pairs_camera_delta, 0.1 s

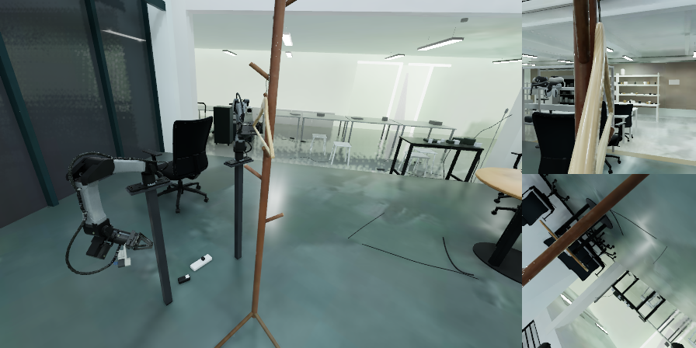R -498 319 999, 89 36 28, -43 43 79, 60. L -44 -236 1067, 22 -3 -98, -98 4 -22, 92. Camera 1417, 5 -92 -38

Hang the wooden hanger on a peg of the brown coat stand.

R: position x=+0 y=+0 z=+0 grip=+1 | L: position x=-1 y=-1 z=+1 grip=+1
